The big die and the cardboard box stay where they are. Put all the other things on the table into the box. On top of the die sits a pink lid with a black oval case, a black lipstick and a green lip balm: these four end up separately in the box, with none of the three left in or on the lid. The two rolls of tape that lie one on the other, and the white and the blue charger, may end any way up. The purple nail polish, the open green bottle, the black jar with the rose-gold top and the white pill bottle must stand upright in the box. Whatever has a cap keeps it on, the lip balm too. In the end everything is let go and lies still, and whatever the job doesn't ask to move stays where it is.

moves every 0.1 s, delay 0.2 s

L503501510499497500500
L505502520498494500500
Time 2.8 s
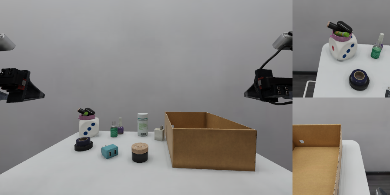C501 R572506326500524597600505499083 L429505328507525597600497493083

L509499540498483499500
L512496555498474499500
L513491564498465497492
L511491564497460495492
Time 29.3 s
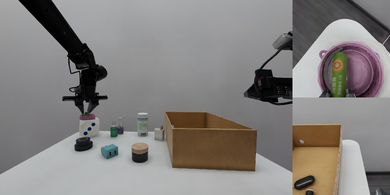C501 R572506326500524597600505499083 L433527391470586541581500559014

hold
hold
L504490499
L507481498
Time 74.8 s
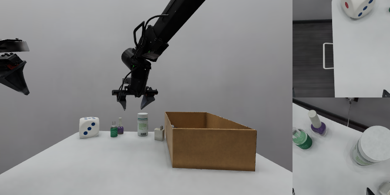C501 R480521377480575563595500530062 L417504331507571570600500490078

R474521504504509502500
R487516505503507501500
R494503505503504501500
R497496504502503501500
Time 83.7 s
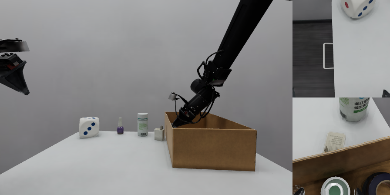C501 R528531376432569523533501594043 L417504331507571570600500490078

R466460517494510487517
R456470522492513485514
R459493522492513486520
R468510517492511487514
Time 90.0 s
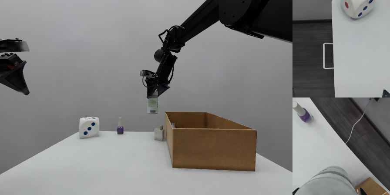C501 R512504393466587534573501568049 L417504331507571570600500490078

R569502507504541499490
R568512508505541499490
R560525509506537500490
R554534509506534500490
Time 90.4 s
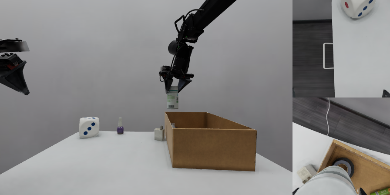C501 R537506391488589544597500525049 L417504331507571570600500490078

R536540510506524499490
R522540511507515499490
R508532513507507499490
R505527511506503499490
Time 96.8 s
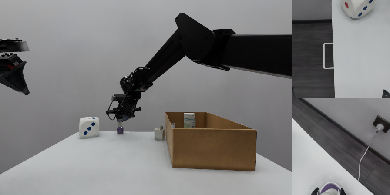C501 R468538401457570556579500561015 L417504331507571570600500490078

R501495501
R500496502
R500495502
R500494502
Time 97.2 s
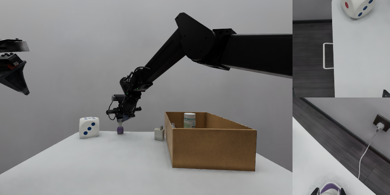C501 R469538401457571556579500561015 L417504331507571570600500490078

R500495502
R500495502
R500495502
R500496501
R500497501
R500498501
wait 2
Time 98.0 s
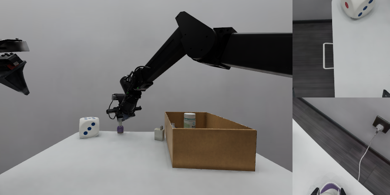C501 R469537401457571556579500561015 L417504331507571570600500490078

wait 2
R500490500
R500481500
R504467497
R509457494
R527461483
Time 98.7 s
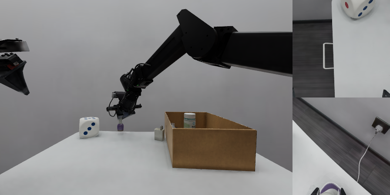C501 R469531401457570556579500561015 L417504331507571570600500490078

R543471474499499499490
R552479469
R556480471501498500490
R556480470
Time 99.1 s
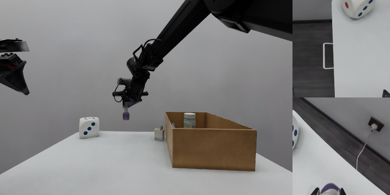C501 R483517391457572555579500562015 L417504331507571570600500490078

R556481468500497500490
R555482466500497500490
R555483465500497500490
R553485467
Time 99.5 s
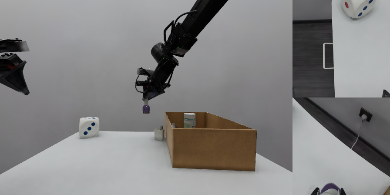C501 R506508379456571555578500563015 L417504331507571570600500490078

R550487468499497500490
R538503474498497500490
R527516480498497499490
R512538488497497499490
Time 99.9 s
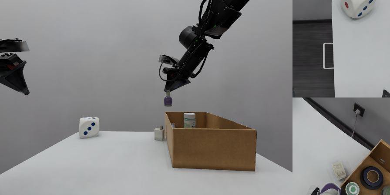C501 R526501368454569556577500563015 L417504331507571570600500490078

R503550495
R498559500
R498562500
R498549501
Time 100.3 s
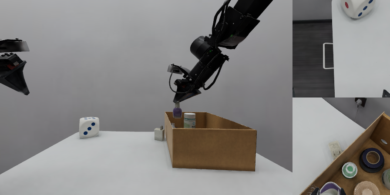C501 R529518365454572552576501565015 L417504331507571570600500490078

R498538501
R498527502
R498525499
R499520498
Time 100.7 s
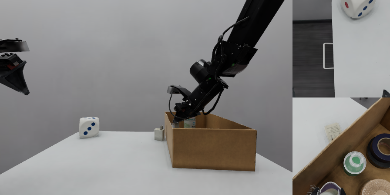C501 R528533365454571553576500565015 L417504331507571570600500490078

R499517498
R499512497499499501514
R499509497498499500514
R499507497498499500511
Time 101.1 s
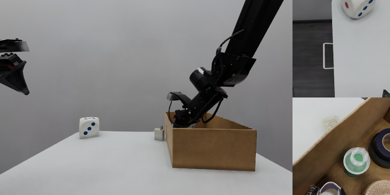C501 R528537365453570554576500565016 L417504331507571570600500490078

R500508496
R501508495
R501508495
R500507496
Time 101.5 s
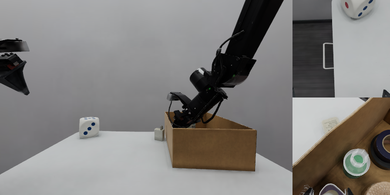C501 R528537366453570554575500566027 L417504331507571570600500490078

R500505497
R500503498
hold
hold
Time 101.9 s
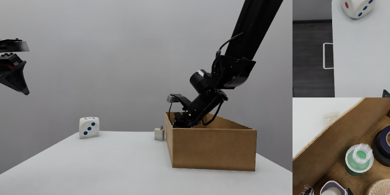C501 R528538365453571552575501566027 L417504331507571570600500490078

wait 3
R503489500501501500500 L508503505500502500500
R506479499 L517505510500505500500
R513463494 L533511521502512500500
R518454489 L545515529503517499500
R528451478501503499500 L556517536504525499500
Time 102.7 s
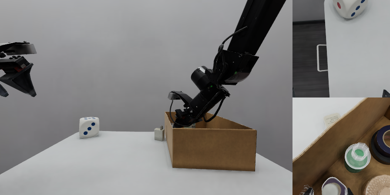C501 R530532364453571553576501565027 L423506335513571569598500482078

R537455470499506499500 L560516540505531499500
R546463464497515499500 L564515541506537498500
R550471460496523499500 L566513541507540497500
R555482458495531498500 L565513539507542497492
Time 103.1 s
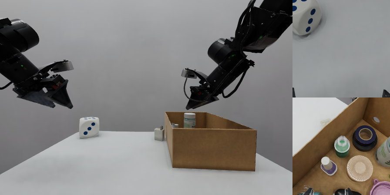C501 R544513354458570558581500558027 L445515348539571559585498447078

R558487458495535498500 L565514536507543497492
R560493458494536499500 L565515534506542496490
R559496458494534500500 L566517531504542496494
R551500462495527500500 L565518529502540496493
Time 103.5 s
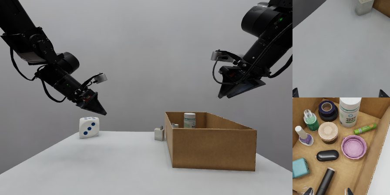C501 R564506338485573566597500523027 L469522364567565536548500412069

R543501467496521500500 L564518527501538496495
R530501477498513499500 L556516522500531497500
R520500485499507499500 L548514516498524497500
R509500493 L533509509497516498500
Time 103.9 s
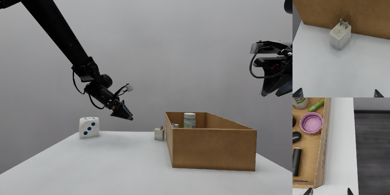C501 R581506326504576565600500493027 L493530379578562504504502400062

R503500498 L522506503497510498500
L510501498498505498500
L504497496498502498500
L502496496
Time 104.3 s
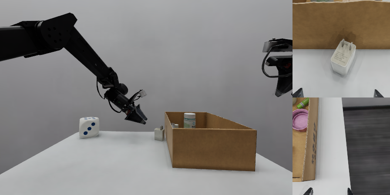C501 R583506324505576564600500491027 L502534383578562492490501401062

L502496496
L502496496
L502496497
L501496497
L501497499
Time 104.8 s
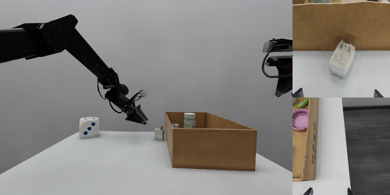C501 R583506324505576564600500491027 L502534382579561491489500401062

hold
hold
hold
hold
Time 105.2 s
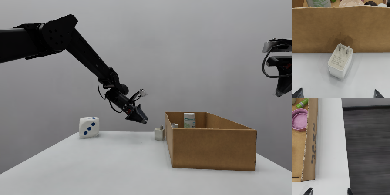C501 R583506324506577564600500491027 L502533382579560491489499401062

L506505500500502500500
L512510500
L520517497500505500500
L525520497500507500500
L523519496500506501500
L519517494499503501500
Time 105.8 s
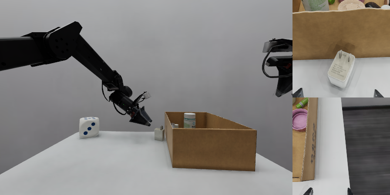C501 R583506324506576564600500491027 L509537382579560487484501401062

L514514496
L512511500
L508509501
L506508501
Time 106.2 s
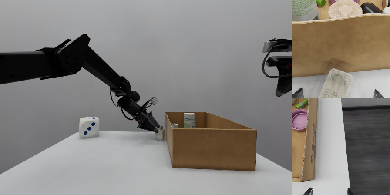C501 R583506324506576564600500491027 L516542380579560484480499402062

L502506502501499501460
L499506502501499501460
L498504502501499501460
L498503502501499502469
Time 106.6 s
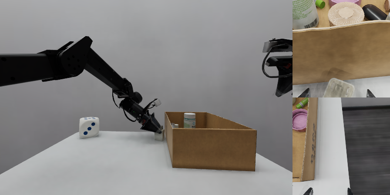C501 R583506324506576564600500491027 L518543380579559484480500402030

L498501502500499503473
L497500502500499503473
L498500501500499501473
hold
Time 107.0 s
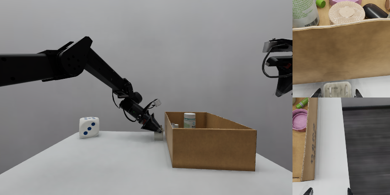C501 R583506324506576564600500491027 L517543380579560484480500402027

hold
L499500502
L499500502
L499500502
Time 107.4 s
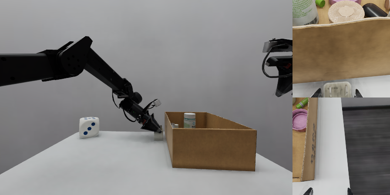C501 R583506324506576564600500491027 L517543380579560484481499402027

L499500502
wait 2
L497491503502500500490
L495481503503500500490
L493459503503500498490
L491441504504500496490
L497429500504500495490
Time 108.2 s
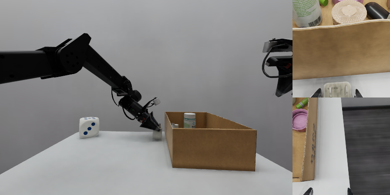C501 R583506324506576564600500491027 L515538381578561487482502402027

L504425495503500494490
L522438485500500495490
L536452476498499496490
L554476466496499498490
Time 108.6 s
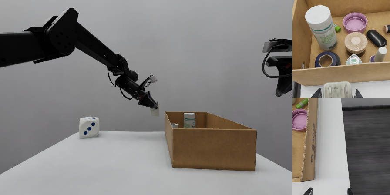C501 R583506324506576564600500491027 L515513383581559493485509402027

L563490464496497500490
L566506465496496501490
L566514467495496501490
L562525471497495500490
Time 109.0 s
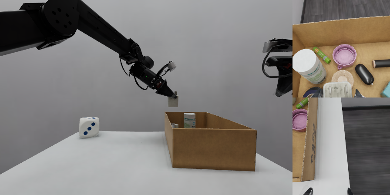C501 R583506324506576564600500491027 L537509369580560492486505401027

L558537473498495500490
L547549479498496499490
L537554484
L522548493
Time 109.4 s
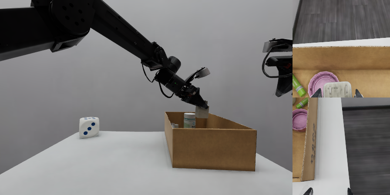C501 R583506324506576564600500491027 L559521357579561494491502400027

L512539499
L507527501
L506521500
L504516499
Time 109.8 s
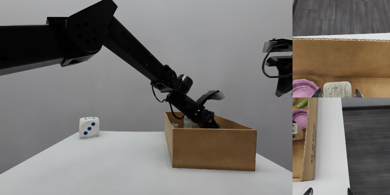C501 R583506324506576564600500491027 L563538356579561495493501400027

L503513499
L503507499500501499514
L503503498500501499514
L503501498500501499512
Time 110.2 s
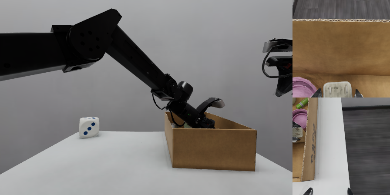C501 R583506324506576564600500491027 L564543356579561495493501400028

L503501498
L503500498
L502501498
L502501498
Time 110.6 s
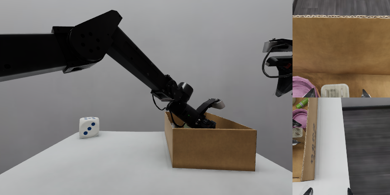C501 R583506324506576564600500491027 L564543356579561496493502400040

L502501498
L501501498
hold
hold
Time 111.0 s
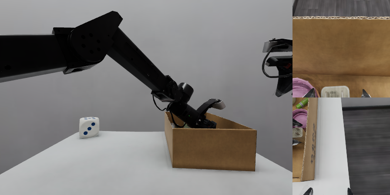C501 R583506324506576564600500491027 L564543356580560496493502400040

hold
hold
hold
L495493497
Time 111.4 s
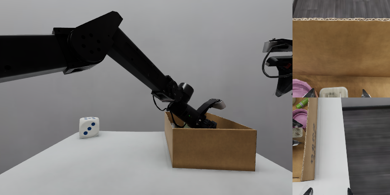C501 R583506324506576564600500491027 L564543355580560495492502400040

L491485495498501501500
L482465497
L473450499
L457447500501492500500
L446452500501483503500
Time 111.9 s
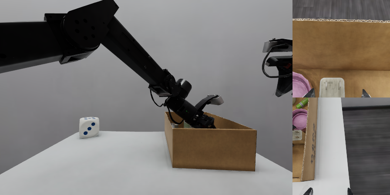C501 R583506324506576564600500491027 L558534353579561492491499400040

L439461502501473505500
L436467504501467506500
L431474505499463507500
L428478505498461508500
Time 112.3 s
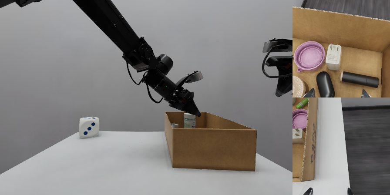C501 R583506324506576564600500491027 L536518351574566512518499402040

L428481504497462507500
L426483502496463507500
L433487502496470506500
L441490501497477505500
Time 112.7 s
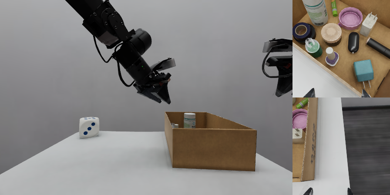C501 R583506324506576564600500491027 L510509350556573540559499419040

L458495500498485503500
L470497500498490502500
L484500500499495502500
L491501501500497502500
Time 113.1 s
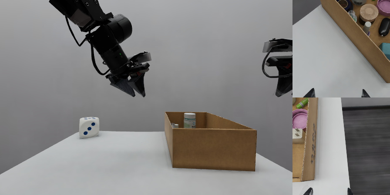C501 R583506324506576564600500491027 L494506350544576548574499433040

L495502501
L495502501
L495502502
L496501502
L497500502
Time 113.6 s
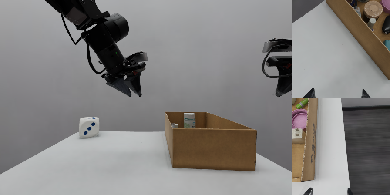C501 R583506324506576564600500491027 L493506350543577548575499434040

L498500501
hold
hold
hold
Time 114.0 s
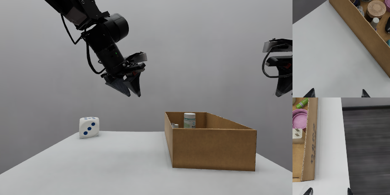C501 R583506324506576564600500491027 L492506350542577549576500435040

hold
hold
hold
hold
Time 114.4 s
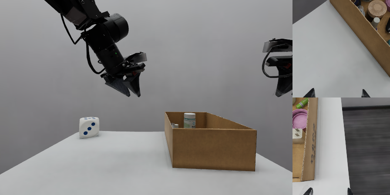C501 R583506324506576564600500491027 L492506350542577549576500435040

hold
hold
hold
hold
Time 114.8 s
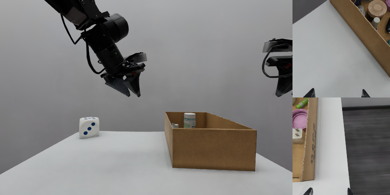C501 R583506324506576564600500491027 L492506350542577549576500435040

hold
hold
hold
hold
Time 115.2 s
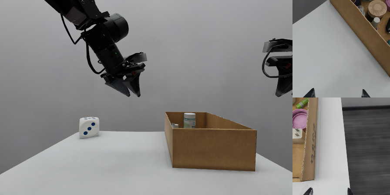C501 R583506324506576564600500491027 L492506350542577549576500435040

done
